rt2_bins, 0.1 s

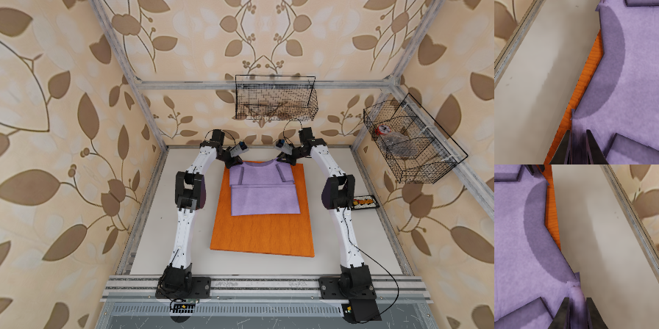R 579 -98 97, 24 72 -65, 97 -23 10, 15. L 561 105 94, 25 -66 -71, -95 -31 -4, 14. Camera -124 60 913, 63 1 -78, 1 -100 -1

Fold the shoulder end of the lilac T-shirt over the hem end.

0 128 128 128 128 128 128 255 128 128 128 128 128 128 255
